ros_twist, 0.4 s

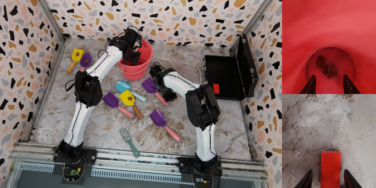R 360 -159 25, 13 -35 -93, -92 -38 2, 49. L 548 66 109, 47 -20 -86, -40 -92 0, 38. Camera -90 -10 891, 46 2 -89, 8 -100 2

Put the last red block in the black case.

right_twist: {linear: {x: -0.011, y: -0.001, z: -0.015}, angular: {x: -0.02, y: 0.03, z: 0.02}}
right_gripper: {position: 0.043}
left_twist: {linear: {x: -0.173, y: 0.026, z: 0.149}, angular: {x: -0.07, y: -0.08, z: 0.07}}
left_gripper: {position: 0.038}
